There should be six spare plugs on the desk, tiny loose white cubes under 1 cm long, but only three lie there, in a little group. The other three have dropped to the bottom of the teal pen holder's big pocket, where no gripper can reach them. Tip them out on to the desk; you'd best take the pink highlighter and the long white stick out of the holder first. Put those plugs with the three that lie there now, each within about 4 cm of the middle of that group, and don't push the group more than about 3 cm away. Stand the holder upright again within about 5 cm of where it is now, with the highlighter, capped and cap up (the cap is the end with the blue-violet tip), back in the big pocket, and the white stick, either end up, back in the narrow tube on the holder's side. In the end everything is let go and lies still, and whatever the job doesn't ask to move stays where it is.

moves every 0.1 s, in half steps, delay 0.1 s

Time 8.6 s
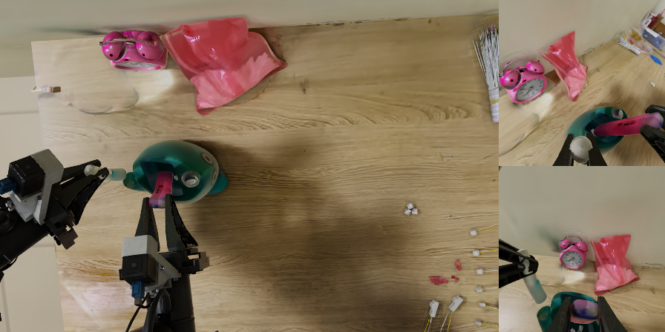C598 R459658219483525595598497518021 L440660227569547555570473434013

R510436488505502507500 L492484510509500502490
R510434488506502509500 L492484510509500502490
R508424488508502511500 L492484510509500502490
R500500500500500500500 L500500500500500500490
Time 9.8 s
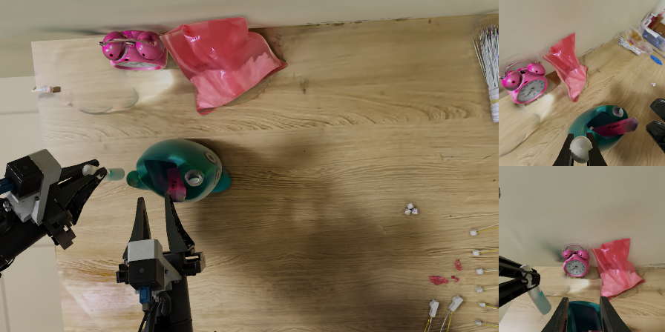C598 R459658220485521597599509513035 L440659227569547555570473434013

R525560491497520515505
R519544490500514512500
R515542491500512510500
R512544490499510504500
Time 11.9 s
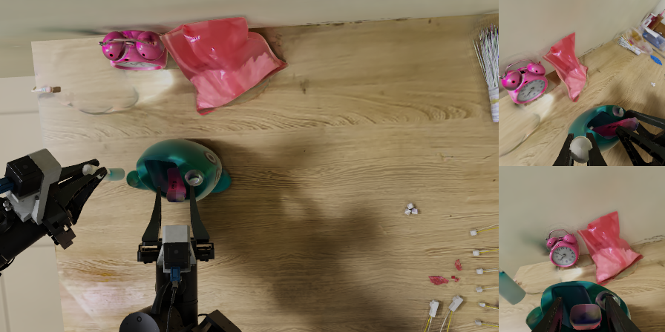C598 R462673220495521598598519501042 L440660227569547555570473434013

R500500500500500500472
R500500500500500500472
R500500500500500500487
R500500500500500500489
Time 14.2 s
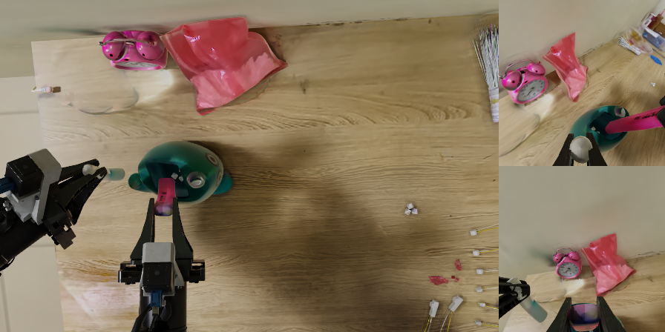C598 R462653219495522597599517501026 L440660227569547555570473434013

R502476500
R500506500
R498518500
R498516500
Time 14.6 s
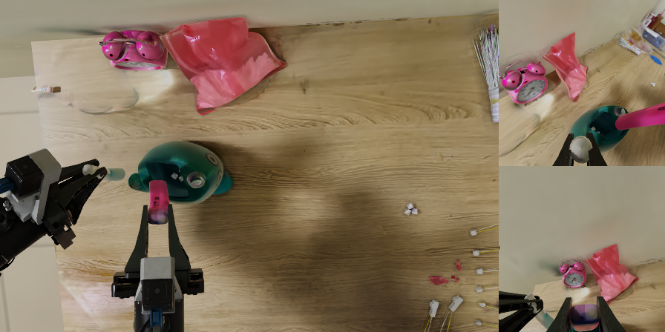C598 R462646219495519598598521501026 L440660227569547555570473434013

R498516500
R498514502
R498514500
R498514500
R498514500
R498514500
R498514500
R498514500
R498514500
R498512500
R498512500
R498512500
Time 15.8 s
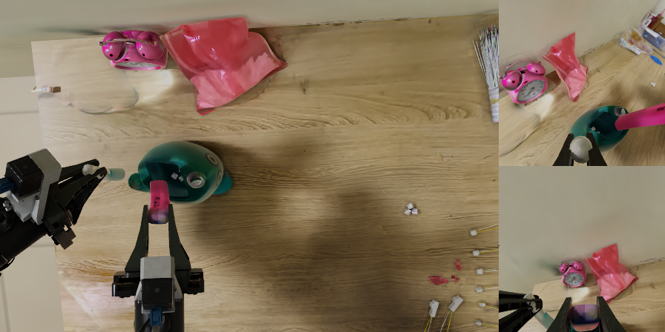C598 R462646219495520598598521501026 L440660227569547555570473434013

R500508500
R500504500
hold
hold
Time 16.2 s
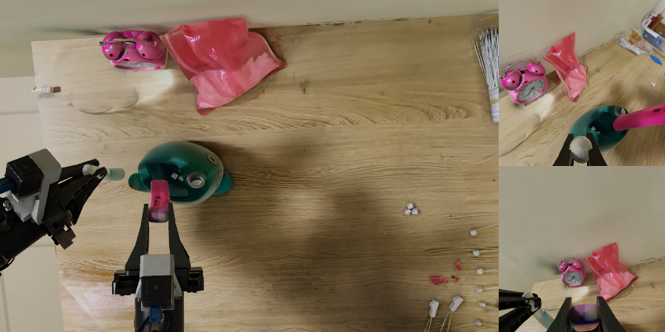C598 R462647219495520598598520501026 L440660227569547555570473434013

R504502489491494494490 L488486500502500500490
R510502478481488487490 L477472498
R512490467473480487490 L464458503508500500490
R513464461470476493490 L456450504513500504490
R513442459472476501490 L458452504513500504490
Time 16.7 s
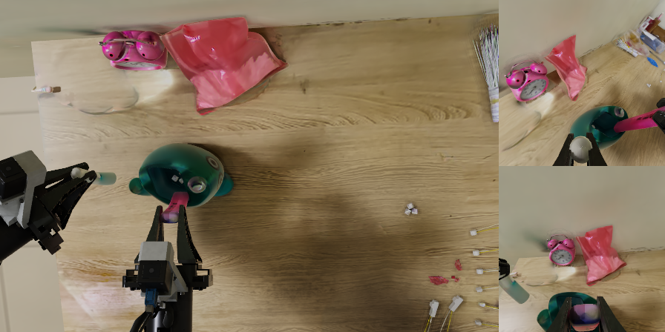C598 R465657215495537593600502505026 L437655227570547554570471435013

R509432462472476505490 L460454504513502504490
R503436465473478507490 L474470503511502502490
R503444465471476506490 L484484503509502502490
R506458466471478506490 L494496501
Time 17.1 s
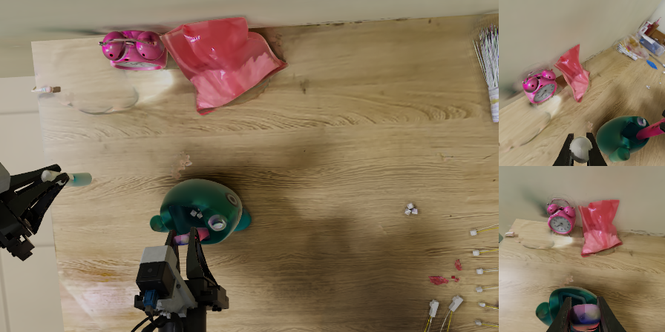C598 R468659207491558581598491517026 L432649227570545556570474434013

R508466466470478504490 L494498501
R510478468470478502490 L494498501
R510486468469476500490 L494496501
R510496468467476498490 L494498501
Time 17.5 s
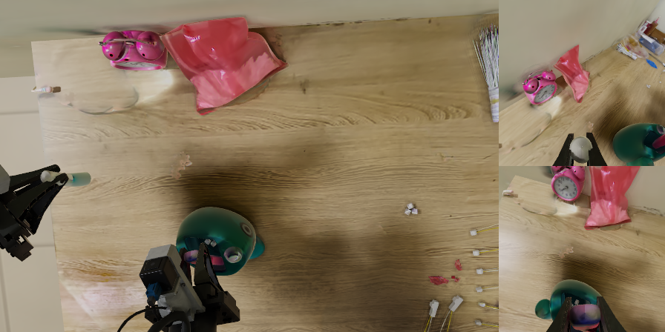C598 R471664199490575565595488529026 L432649227570545556570475433013

R510504468466474494490
R506514468466474494490
R504526469466474492490
R506542466463474489490
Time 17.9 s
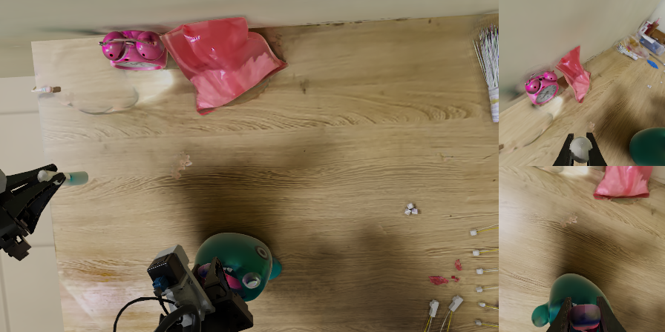C598 R475669192491588547589487543026 L431649227570545556570475433013

R508552466461474487490
R510560466458474484490
R518580454451472479490
R522600447446472474490
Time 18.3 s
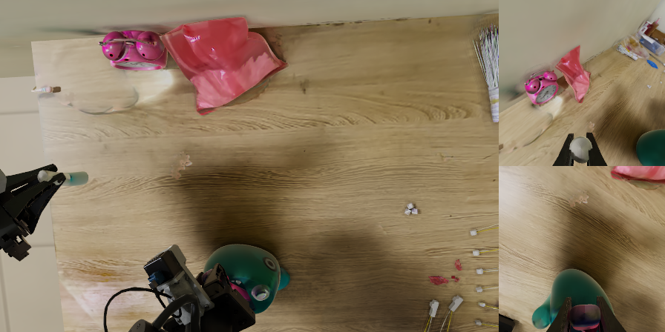C598 R475672189492593535583487554026 L431649227570545556570475433013

R532620435439472469490
R539638427434472464490
R542634433441480467490
R544626443449490469490
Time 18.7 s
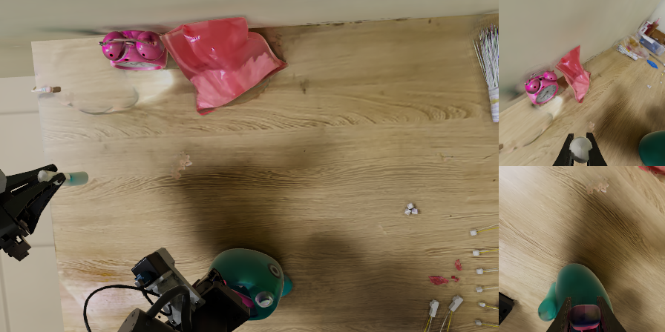C598 R474673186493597524574489567026 L431649227570545556570475433013

R552646433442490462490
R553644437444494462490
R554640439446496463490
R554634439449496465490
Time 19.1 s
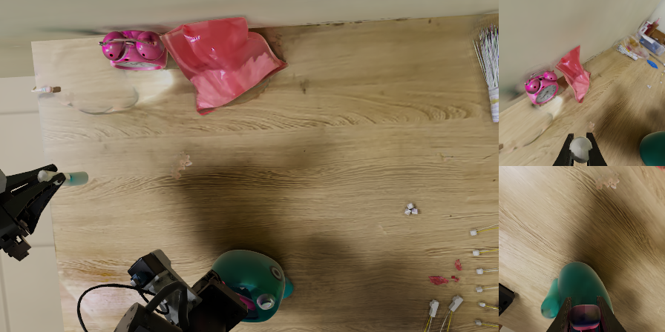C598 R473674185493598520570491570026 L431649227570545556570475433013

R555634439451498465490
R555634439451498465490
R555634439452498464490
R555634439452498464490
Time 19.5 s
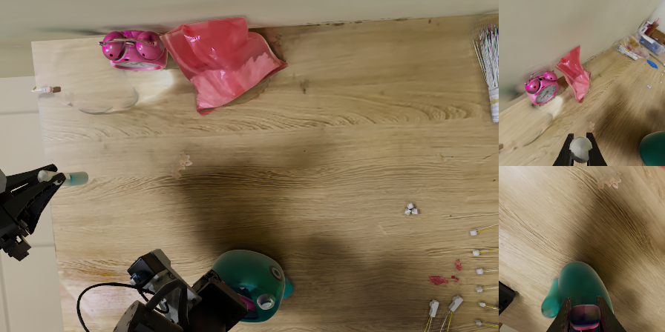C598 R473674185493598519570492571026 L431649227570545556570475433013

R555634439452498464490
R555634439452498464490
R555634439452498464490
R555634439452498464490
R555634439452498464490
R555634439452498464490
R500500500500500500490
hold
R506512497
R507512497495500495490
R506490499500500500540
R504468501503500506540
R499446504508498511540
R497424507513498516528
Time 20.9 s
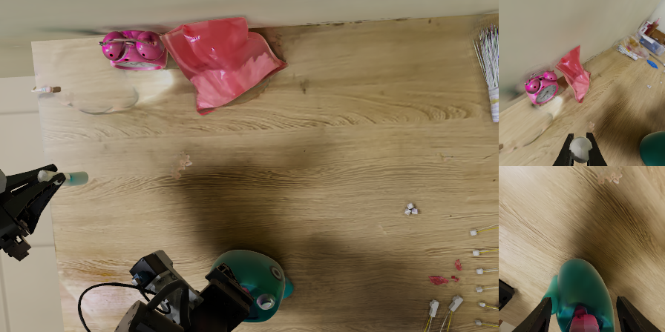C598 R474674185494598517570492571069 L431649227570545556570475433013

R495400507518498519519
R494378509521498525505
R492366512526498528500
R494366509526496528500
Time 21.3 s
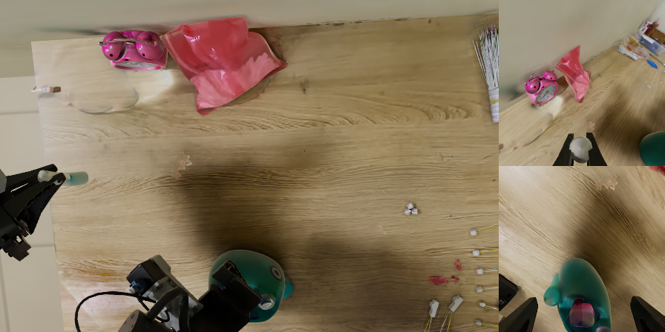C598 R474668185490597520570492571092 L431649227570545556570475433013

R497394507520498521500
R499420504515498515500
R501440504512498510500
R500446502510498510500
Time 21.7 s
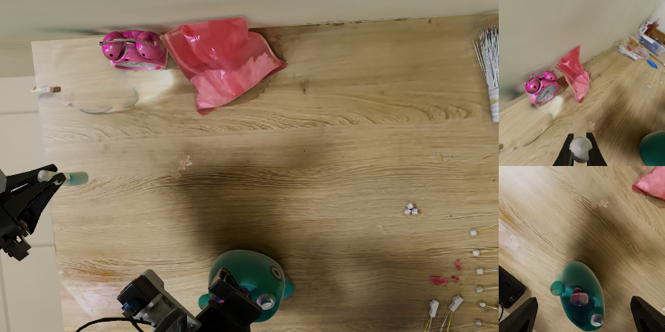C598 R473660186484595525570492571092 L431649227570545556570475433013

R499446504510498510500
R499448504510500510500
R500452502510500510500
R502464500507500507500
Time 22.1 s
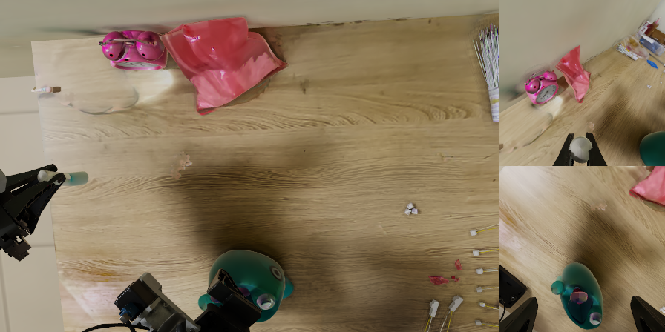C598 R473657186482595527569492572092 L431649227570545556570475433013

R502480500
hold
R498506500
R498508500
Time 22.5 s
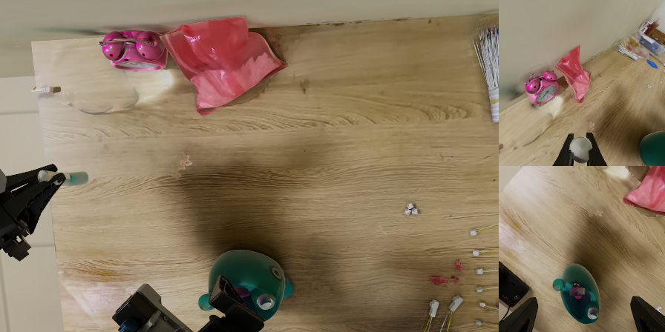C598 R473652186480593530570492571092 L431649227570545556570475433013

R498508500
R498508502
R500508502
R500506502
R500508500
R498506500
R500506502
R500506502
R500506500
R500506500
R500506502
R500506500
R500506502
R505514495505500507494
R512522488513500516494
R531528470516498521488
R540512462524498528491
R541506458526498532487
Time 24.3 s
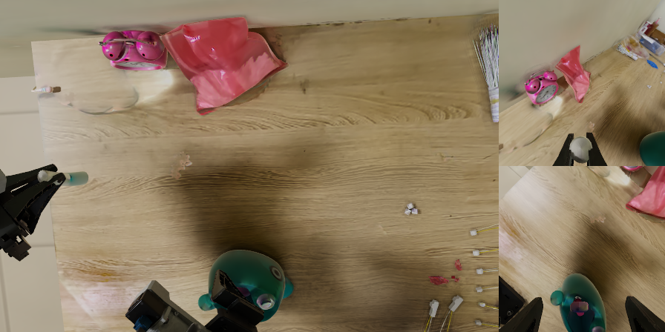C598 R473659186470588538570493571080 L431649227570545556570475433013

R540514456526498530491
R541528458523498526487
R539534460521498525491
R533526469513498514495
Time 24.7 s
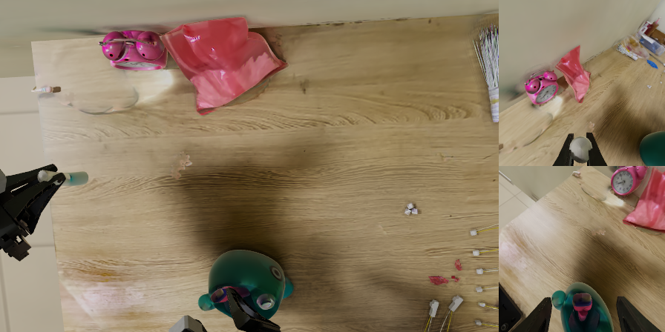C598 R477662181452571551571496571063 L431649227570545556570475433013

R528520474512498512490
R521514480515498515491
R524516475513498516500
R522516477510498510500
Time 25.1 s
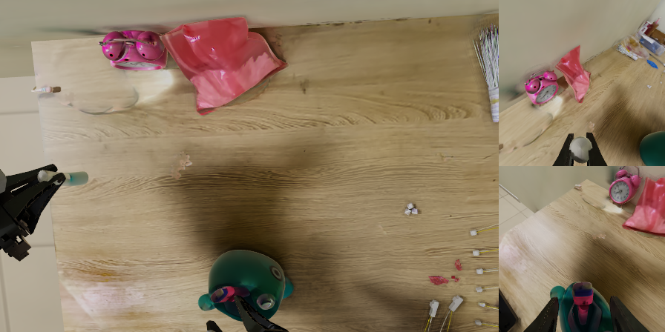C598 R480665178445561557570497571051 L431649227570545556570475433013

R519512480508498511493
R517510483510498510493
R517512483508498511500
R517514481508498509500
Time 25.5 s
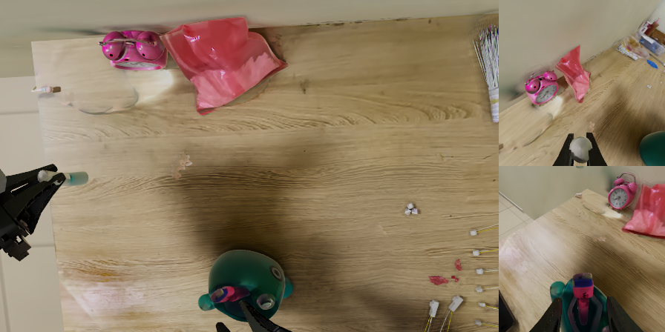C598 R482667176440553560570498571045 L431649227570545556570475433013

R513512483505500507500
R510506486
R508502490
R507498493
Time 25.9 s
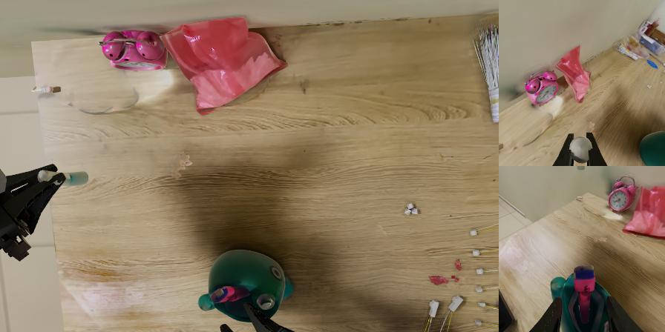C598 R483669175439550561570498571045 L431649227570545556570475433013

R507498495
R507498493
R505498495
R504498497
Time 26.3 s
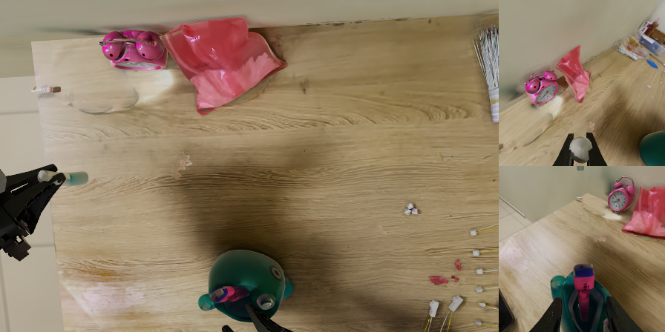C598 R484669174438549562570498571045 L431649227570545556570475433013

hold
hold
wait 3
R485512517500502498500
R471522532
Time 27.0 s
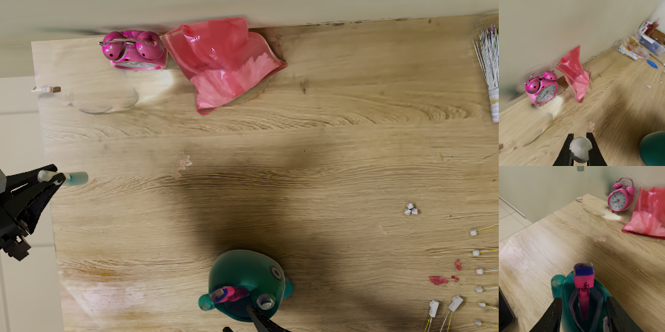C598 R484669174438548562570498571045 L431649227570545556570475433013

R475526529
R470520534499504496500
R467502539
R467502539
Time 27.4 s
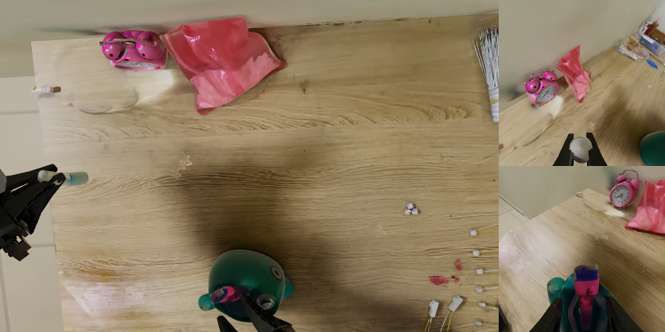C598 R481674177439550561570498571045 L431649227570545556570475433013

R476506533
R478504533
R483498530
R488496525
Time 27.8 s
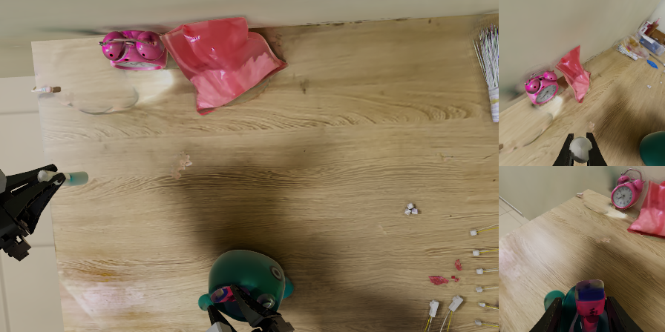C598 R478676179439550562570498571045 L431649227570545556570475433013

R490492522
R490492522
R490494520
R492494520
R492496514502502500470
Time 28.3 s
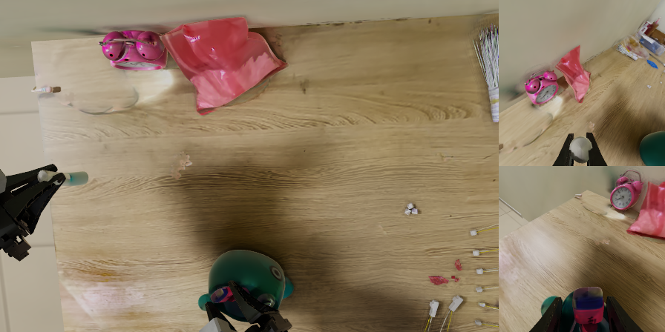C598 R477675181440550562571498570045 L431649227570545556570475433013

R496496509500500500470
R499498504500500500486
R500500502500500500489
R500500500500500500489
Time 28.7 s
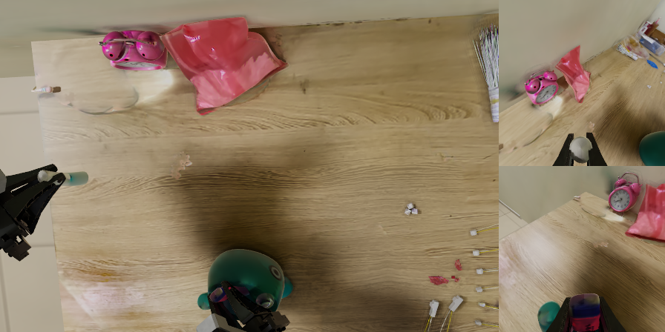C598 R477675182440550563571498570026 L431649227570545556570475433013

R500500500500500500489
R498492500
R496484503
R494476503
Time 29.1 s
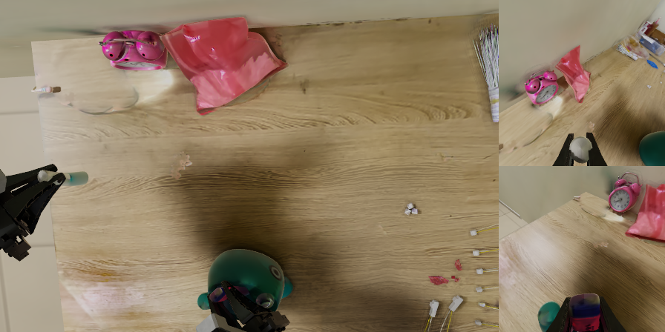C598 R476675182440550563571497570026 L431649227570545556570475433013

R494470503
R496474503
R498480500
R502484498
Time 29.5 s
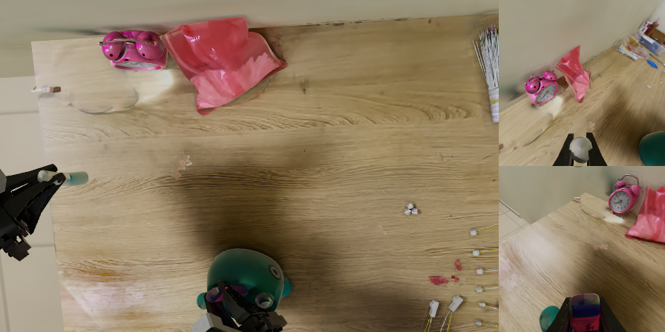C598 R475673183441551563571497570026 L431649227570545556570475433013

R502486498
R502486498
R502486498
R502486498
R502484498
R500486498
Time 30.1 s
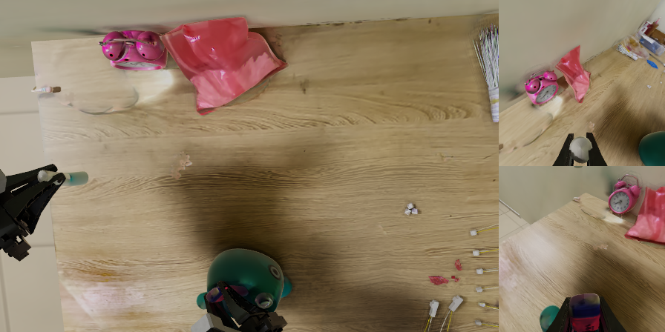C598 R476672183441551563571497570026 L431649227570545556570475433013

R500492498
hold
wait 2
R496474503
R493446505
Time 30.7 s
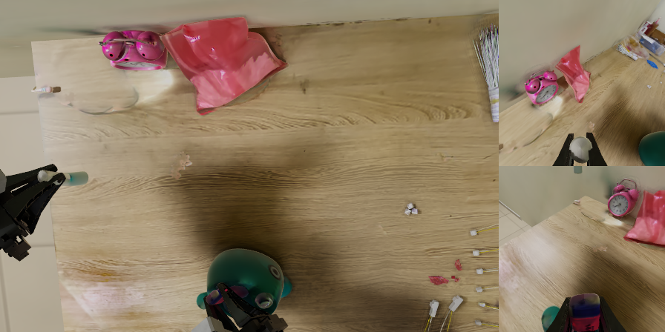C598 R476671183441550563571497570026 L431649227570545556570475433013

R488416510
R484402513505500505490
R484404511
R486412511
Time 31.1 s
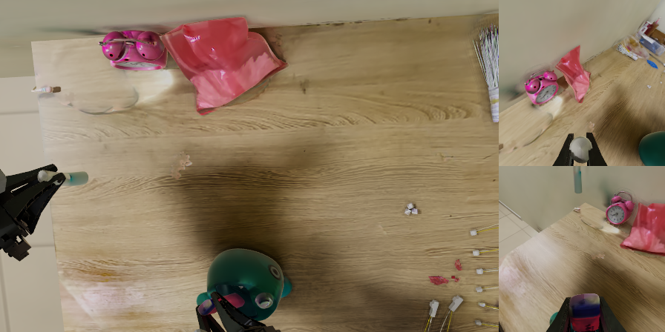C598 R474659184441551562571497570026 L431649227570545556570475433013

R488414510
R488416510
R491444508
R493472507
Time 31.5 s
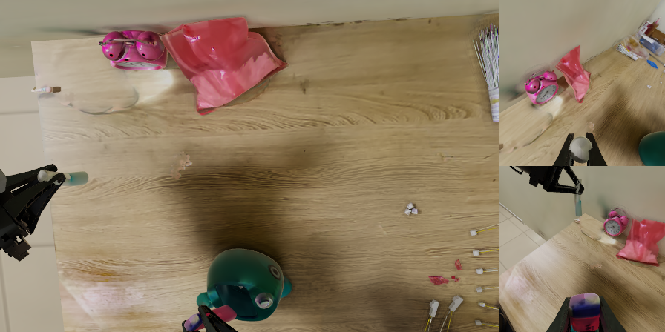C598 R472645185440550563571497570026 L431649227570545556570475433013

hold
R500508502
R498506502
R498506502
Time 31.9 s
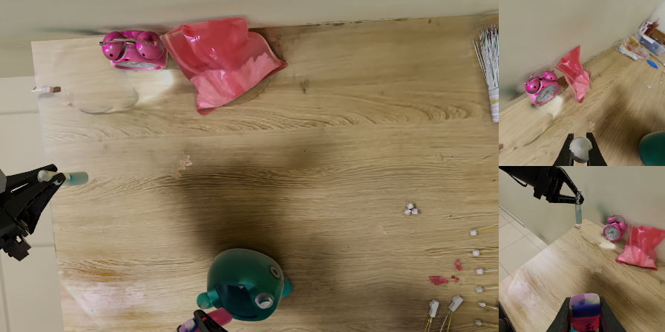C598 R472642186440549563571497570026 L431649227570545556570475433013

R498506502
R498506502
R498506502
R498506502
R498506502
R498506502
R498506502
R500506502
R500506502
R500506502
R500504502
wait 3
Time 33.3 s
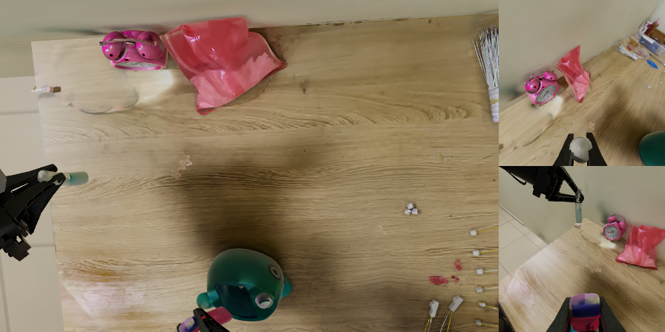C598 R472643186440550563571497570026 L431649227570545556570475433013

hold
R525500516494504499490
R551502533489506496490
R547496532490506500490
R544490528488504502490
R546492526486502503490
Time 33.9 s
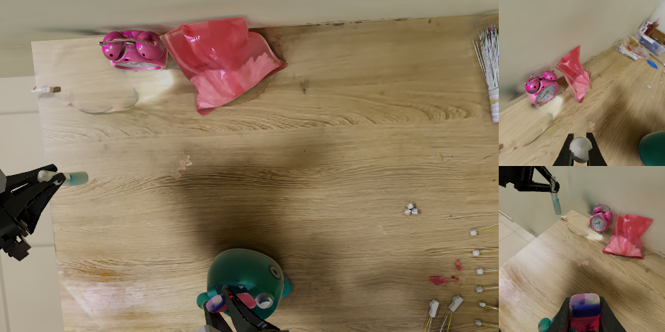C598 R481645192447555564576497565026 L431649227570545556570475433013

R557494534482506501490
R539492523489502504490
R532506520482504503490
R536528520475508499490
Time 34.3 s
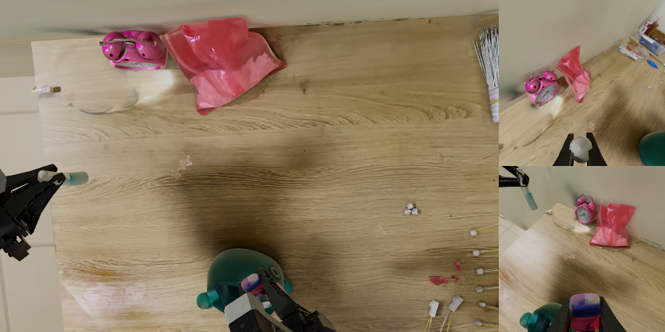C598 R491645198453561563581501559026 L431649227570545556570475433013

R537530523475510499490
R535542522471516499490
R532550518465520499490
R519538513474516503490
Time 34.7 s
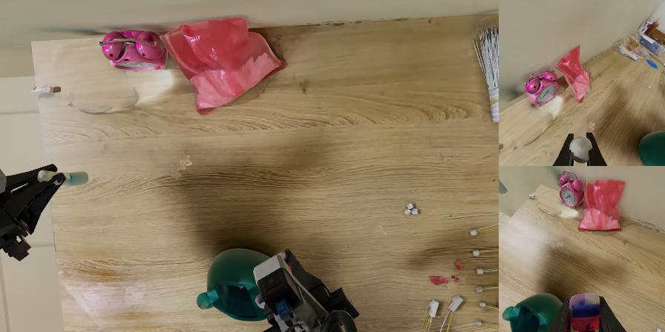C598 R499651202462573557585504552026 L431649227570545556570475433013

R514546512472520503490
R516554507467522500490
R520570508461528497490
R522578510458532496490
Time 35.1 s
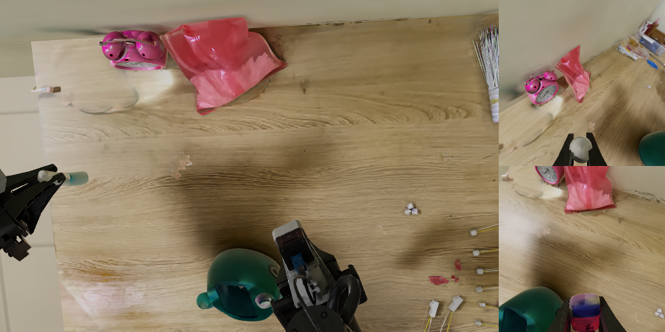C598 R504660204471583548591508541026 L431649227570545556570475433013

R522578510461534497490
R523574512461534497490
R525574512461536497490
R523576512460536495490
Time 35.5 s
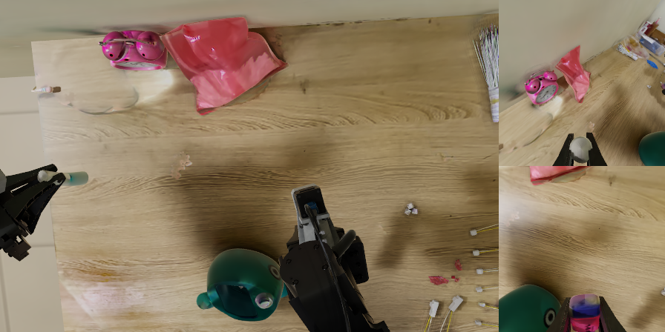C598 R509673206484594531597509524026 L431649227570545556570475433013

R520578510460536495490
R520578508462536495490
R520580508462536495490
R520580506462534495490
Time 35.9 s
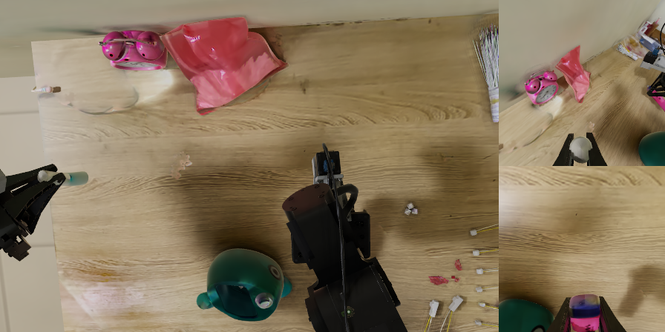C598 R514686208495599511600505506026 L431649227570545556570475433013

R513576506469528498490
R506570501478522500490
R497554494488514502490
R492542491493510503490
